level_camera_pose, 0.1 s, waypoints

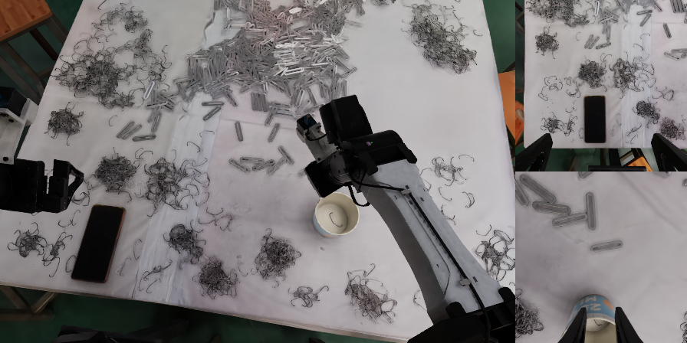R 146 647 240, -7 97 24, 86 -7 51, 29. L -308 462 169, 5 89 45, 99 1 -13, 95. Camera 761, 1 93 35, 100 -1 0
R537662310493597524586493551029 L423615292505589545599501487095

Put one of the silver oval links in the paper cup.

R524668330488595530585494553029
